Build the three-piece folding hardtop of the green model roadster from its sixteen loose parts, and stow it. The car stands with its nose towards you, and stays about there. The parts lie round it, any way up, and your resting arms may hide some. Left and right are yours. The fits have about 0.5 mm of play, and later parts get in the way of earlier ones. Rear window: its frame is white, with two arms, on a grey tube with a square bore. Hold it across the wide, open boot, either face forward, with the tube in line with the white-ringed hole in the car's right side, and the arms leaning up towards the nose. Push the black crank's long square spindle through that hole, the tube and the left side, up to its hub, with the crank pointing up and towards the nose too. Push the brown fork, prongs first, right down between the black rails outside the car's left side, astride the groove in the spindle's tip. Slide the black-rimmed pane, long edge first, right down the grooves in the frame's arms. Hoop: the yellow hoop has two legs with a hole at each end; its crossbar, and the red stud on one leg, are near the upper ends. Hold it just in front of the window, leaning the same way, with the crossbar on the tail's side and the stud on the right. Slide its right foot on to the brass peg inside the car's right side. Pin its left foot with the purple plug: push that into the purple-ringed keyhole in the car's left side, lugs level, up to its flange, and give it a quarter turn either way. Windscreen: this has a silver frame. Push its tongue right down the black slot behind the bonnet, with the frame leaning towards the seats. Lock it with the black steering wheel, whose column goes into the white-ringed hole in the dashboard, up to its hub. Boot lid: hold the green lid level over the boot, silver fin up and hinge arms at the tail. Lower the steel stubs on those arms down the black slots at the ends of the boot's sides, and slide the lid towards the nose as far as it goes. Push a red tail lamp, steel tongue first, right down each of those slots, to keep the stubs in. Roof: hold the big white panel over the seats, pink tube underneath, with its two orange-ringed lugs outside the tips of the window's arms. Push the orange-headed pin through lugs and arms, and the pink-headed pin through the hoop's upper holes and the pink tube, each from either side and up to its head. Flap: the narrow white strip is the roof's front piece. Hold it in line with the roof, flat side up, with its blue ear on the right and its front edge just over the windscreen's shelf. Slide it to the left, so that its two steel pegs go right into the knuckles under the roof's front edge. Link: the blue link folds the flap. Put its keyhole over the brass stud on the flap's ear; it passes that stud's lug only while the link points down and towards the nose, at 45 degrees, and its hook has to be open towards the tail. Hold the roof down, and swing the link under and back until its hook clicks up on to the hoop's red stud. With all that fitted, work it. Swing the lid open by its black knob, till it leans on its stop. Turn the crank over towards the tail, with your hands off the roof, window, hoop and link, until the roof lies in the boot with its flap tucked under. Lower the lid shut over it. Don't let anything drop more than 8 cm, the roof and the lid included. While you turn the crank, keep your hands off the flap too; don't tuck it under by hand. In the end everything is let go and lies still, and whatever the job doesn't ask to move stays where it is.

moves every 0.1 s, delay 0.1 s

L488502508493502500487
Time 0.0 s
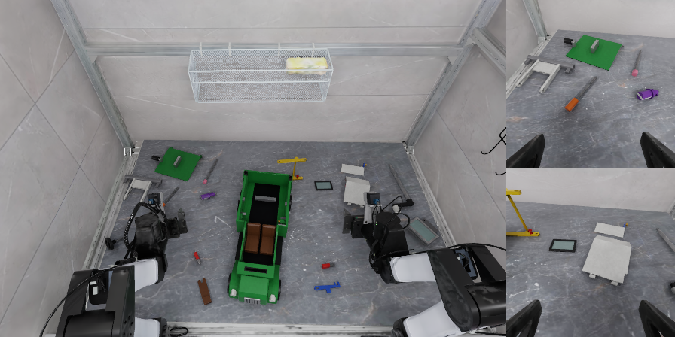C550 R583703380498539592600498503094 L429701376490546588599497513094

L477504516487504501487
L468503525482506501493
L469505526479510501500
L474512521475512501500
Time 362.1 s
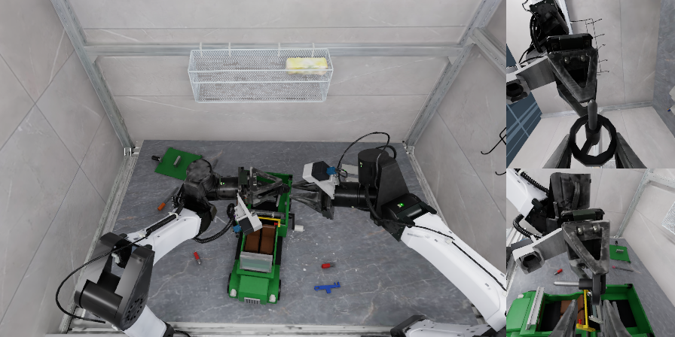C550 R520643357408529528524483595026 L516641360600492500508598517041

R493502509
R496500508
R497499507
R498499507
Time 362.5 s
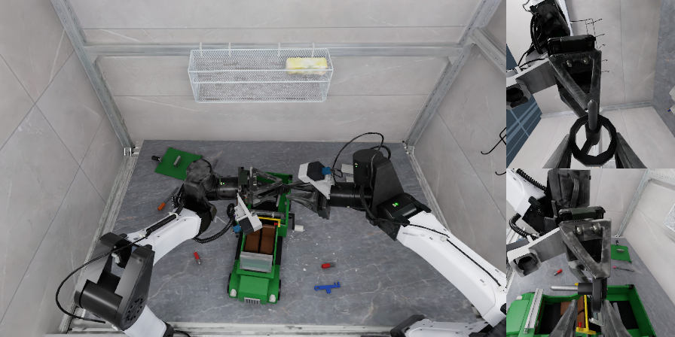C550 R519644358409529529525483595026 L516641360600492500508598517041

R498499507
R498500506
R498499506
R498500507
R498500506
R498500506
R498500506
R498500506
R498500506
R498500506
R498499504
R499497502
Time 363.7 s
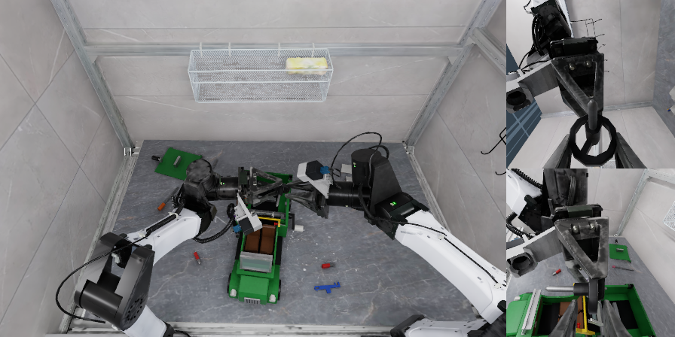C550 R519645359409529529525483595026 L516641360600492500508598517041

R499495501
R499495501
R500495501
R500495501
R500495501
R500495501
R500495501
R500496501
R500497501
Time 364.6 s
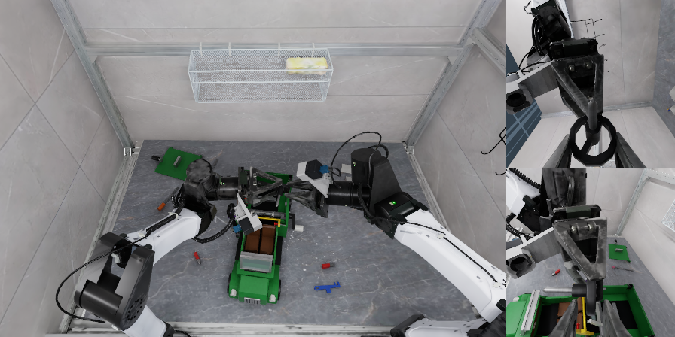C550 R518644359409529530525483595026 L516641360600492500508598517041

hold
hold
R500500500500500500474
R500500500500500500474
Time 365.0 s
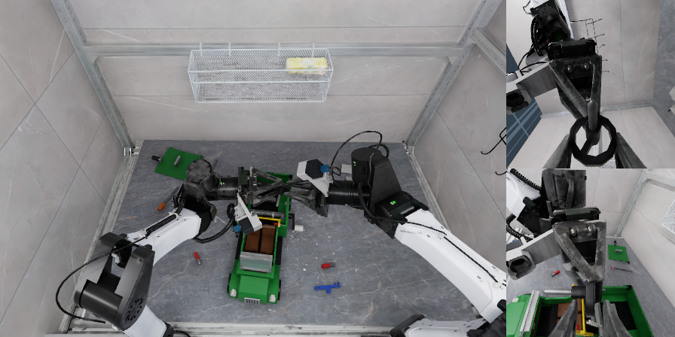C550 R518644359409529530526483595009 L516641360600492500508598517041

R500500500500500500491
R500500500500500500494
R500500500500500500494
R500500500500500500494
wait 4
L500500500500500500514
L500500500500500500514
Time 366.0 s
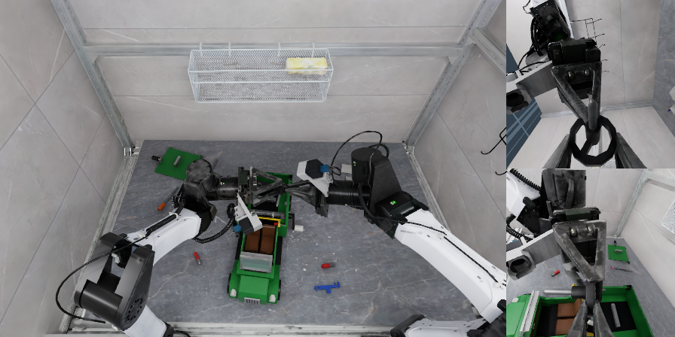C550 R518644359409529530526483595007 L516641361600492501508598517041

L499500500500500500513
L499500500
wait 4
L491501500
L482502501
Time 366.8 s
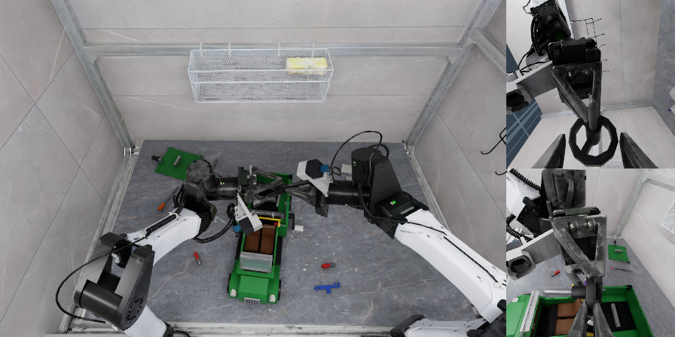C550 R518644359409529530526483595007 L516640361600492501508598518053

L475503499
L471505498499500501500
R497515498497499497494 L473506494
R495530496494499493494 L476503491
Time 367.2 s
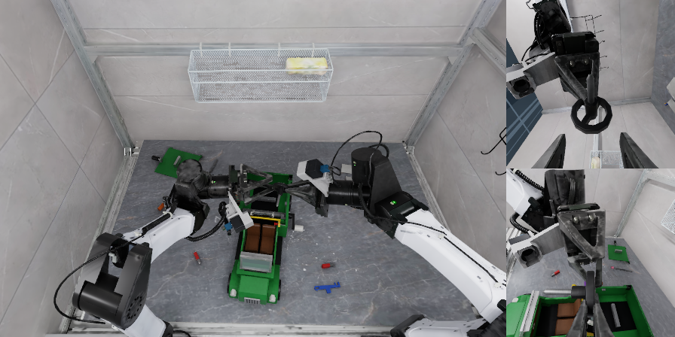C550 R518644359409529530526483595007 L509641363600492503508598518053

R494538494493499492494 L480503491
R494549492491499489494 L482506493495498500500
R495555491490499487494 L483509494490495500500
R496554492490499487494 L484509495488493501500
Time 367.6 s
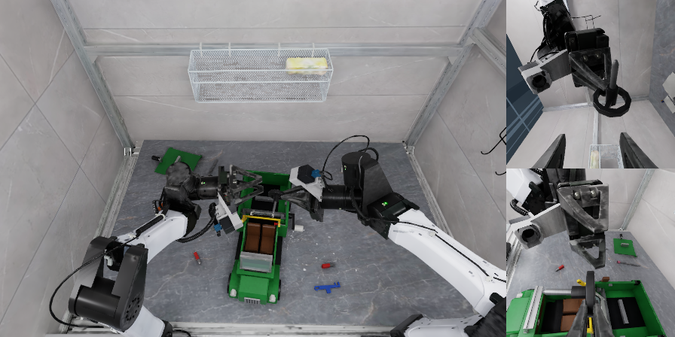C550 R515653358411536526523487596007 L503642362600492504507599515053

R497556491490499486494 L484508499486491501500
R498557490491499486494 L483511503484489501500
R498553489492499487494 L484514505483489501500
R498555489491498486494 L484517506481488501500
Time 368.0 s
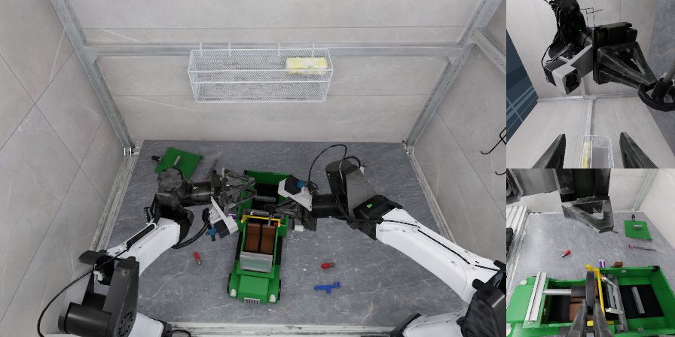C550 R513667356415548521521494598007 L499643361599493512506600506053

R498555489491498485494 L483517505480488501500
R498552489492498486494 L484517504481488501500
R499551488492497486494 L482518505479487501500
R500549488493497486494 L480520505477486501500
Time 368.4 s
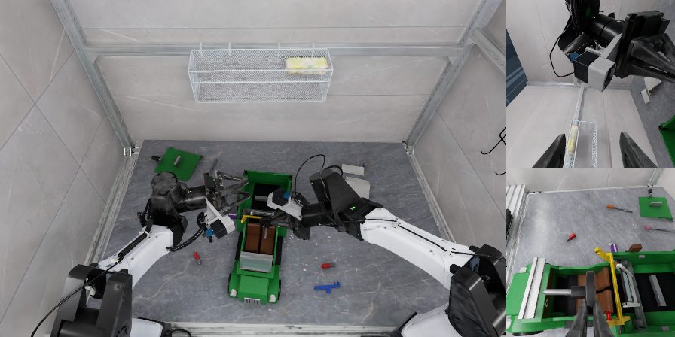C550 R511679354421559516519499598007 L495645362597496523506600492053

R501545488494497487494 L477522506475484501500
R502540488494497488494 L476524505474484501500
R504527490496498491494 L477525505473484501500
R505518492498498494494 L477527505473484501500
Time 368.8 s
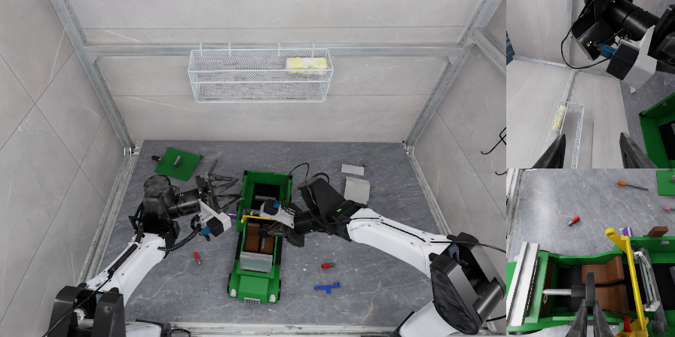C550 R510690353427567511517502599007 L489648364593502537508596474053

R505511493499498496494 L477528504472484501500
R505510493499498497494 L476529503472484501500
R504510493498498497494 L476529503472484501500
R504509493498498497494 L476528502473484501500
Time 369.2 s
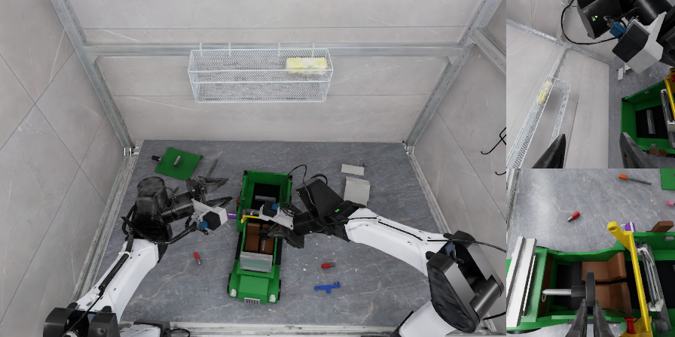C550 R510690353427567511517502599007 L482653366586513550513588455053

R504509493498498497494 L477526502473484500500
R504509493498499497494 L476522502474484500500
R504509493498499497494 L476518502476484500500
R504509493498499497494 L476516502477484501500
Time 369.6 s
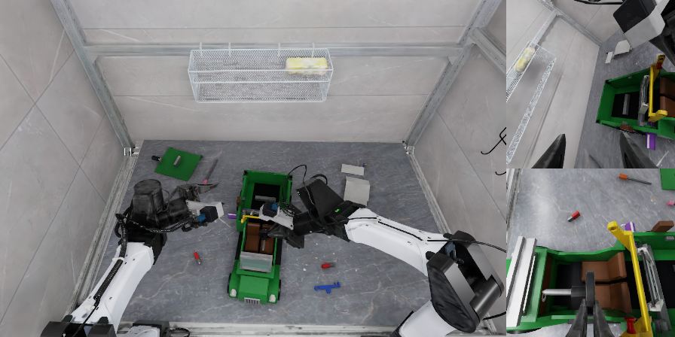C550 R510690353427568512517502599007 L475660368577527557521575437054

R504509493498498497494 L477516501477484501500
R504509493498498497494 L476517500476484501500
R504509493498498497494 L476517500476484500500
R503508494498499498494 L476518499476484500500
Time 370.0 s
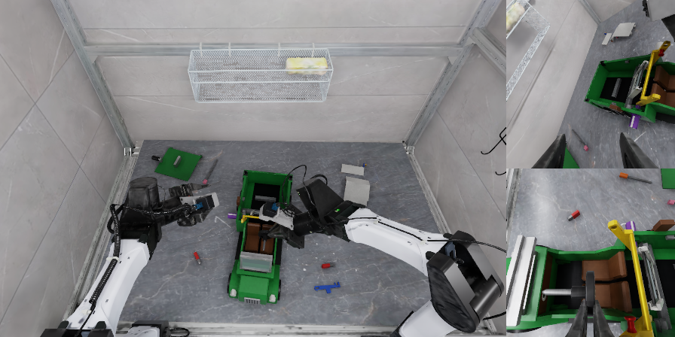C550 R510690352428568511517502599007 L469663369568540562531561427054

R503508494498499498494 L476520499476485500500
R503508494498499498494 L476522499475485500500
R503508494498499498493 L476522499475485500500
R503508494498499498493 L477521498475485501500
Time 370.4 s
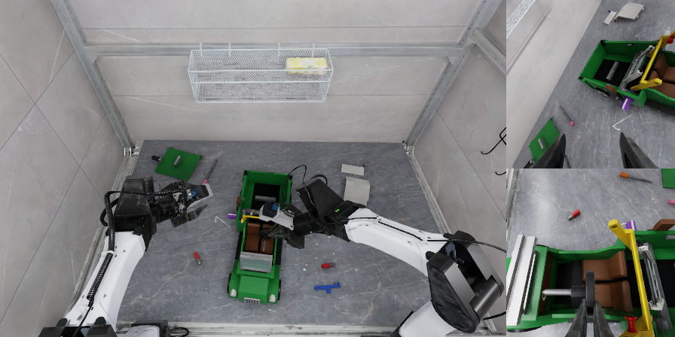C550 R510690352428568511517502599008 L462667371558553561543544421054

R503508494498499498493 L477520497476485501500
R503508494 L477520497476484500500
R503506495 L476520496476484500500
R502504497 L477520496475484500500
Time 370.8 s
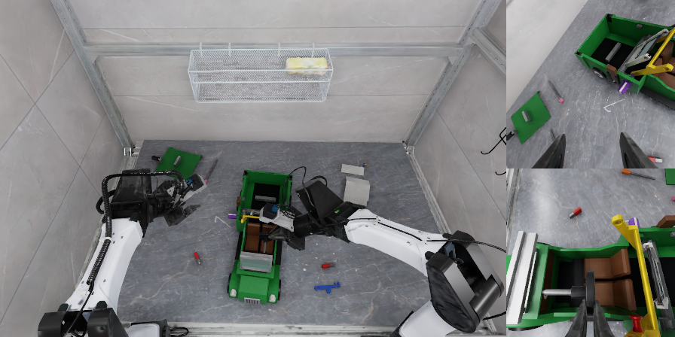C550 R511692351428569510516503599008 L455672372548567556555527421054

R501502499 L478518496477485500500
R501502499 L481516494479487500500
R501502499 L483515493482489500500
R501502499 L489511493487493500500
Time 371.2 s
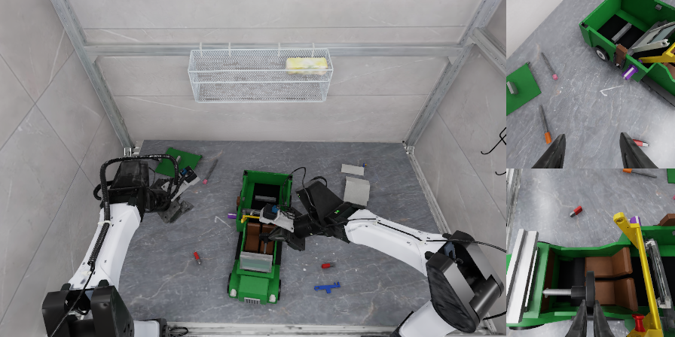C550 R511692351428569510516503599008 L449676372541577549565513425054

R501502499 L491509493489494500500
R501502499 L491508494490494499500
L490508496489494499500
L491507496491495499500
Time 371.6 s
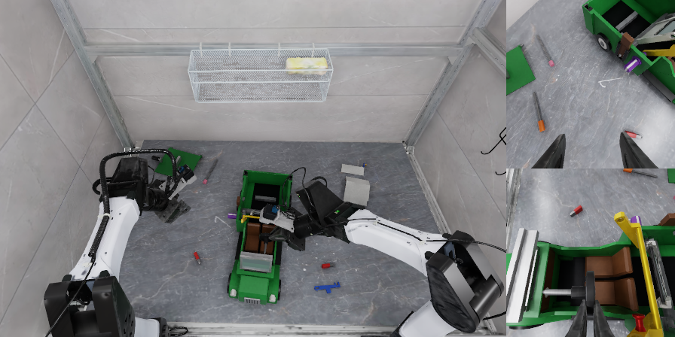C550 R511692351429569510516503599008 L447678372538582544570507428054

L493507496491496500500
L493507494491496500500
L494505496493496500500
L495505495495498499500
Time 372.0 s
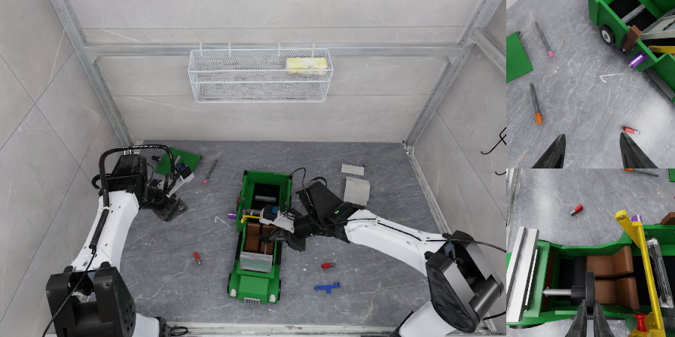C550 R511692351429570509516503599008 L445679372535584540572503431054

L497504495496499499500
L498503496497499499500
L499502496
L499502496
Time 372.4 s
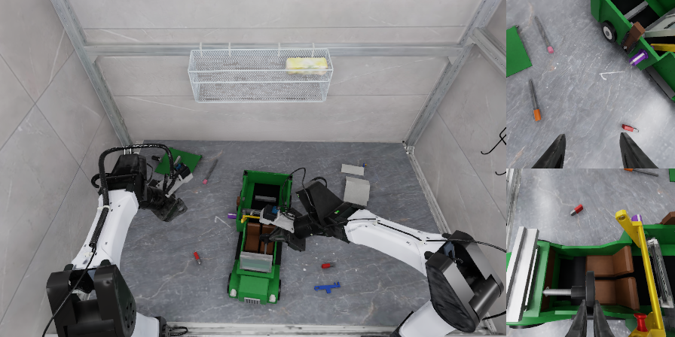C550 R511692351429570509516503599008 L444680371535585540573501432054

L499502496
L499502496
L499502496
L499502496
L499502497
L500501498
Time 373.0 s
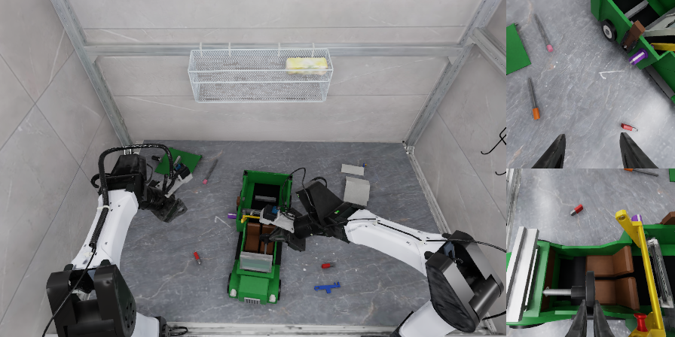C550 R511692351429570509516503599008 L444680371535585539574500433054

hold
hold
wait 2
R500505500
R500511499
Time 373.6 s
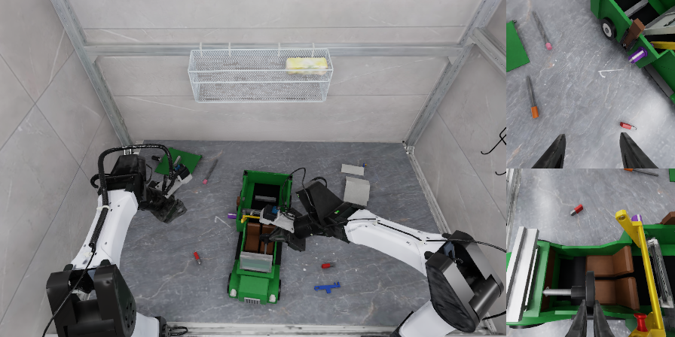C550 R511693351429570509516503599008 L444680370535586538574500433054

R499515500501500500493
R498515502
R496513504504499501493
R495511504504499502493
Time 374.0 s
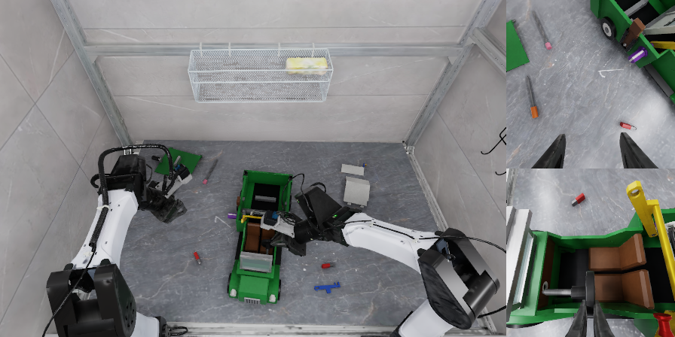C550 R512699349430571507516505599008 L444680370535586538574500433054

R495506505505499502493
R495505504505500502493
R495503504505500502493
R495505504504500501493
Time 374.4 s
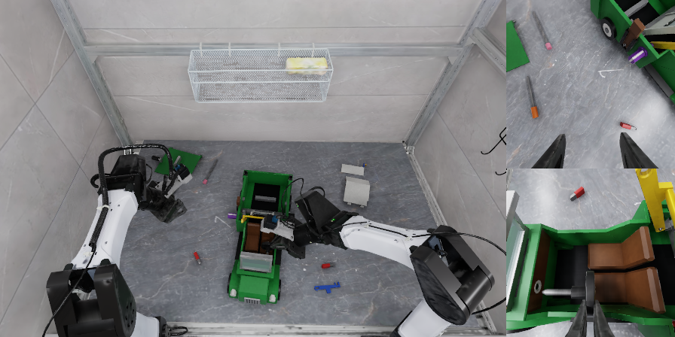C550 R512703349430571508515504599008 L444680370535586538574500433054

R495504504503500501493
R496502501
R496500497503500500493
R495497495503500501493
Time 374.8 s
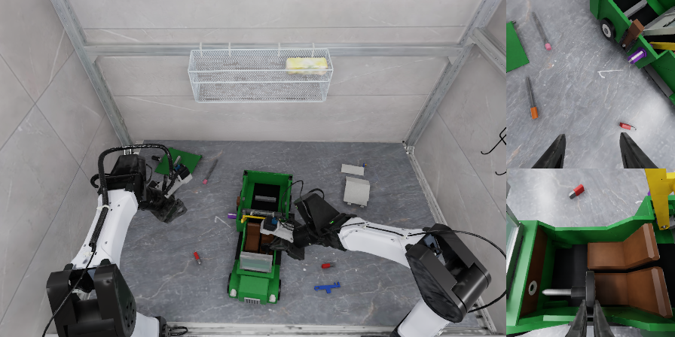C550 R512705349430571508515504599008 L444680370535585538574500432054

R495496497503500501493
R497494500503501501493
R498493501503502501493
R498493501503502501493
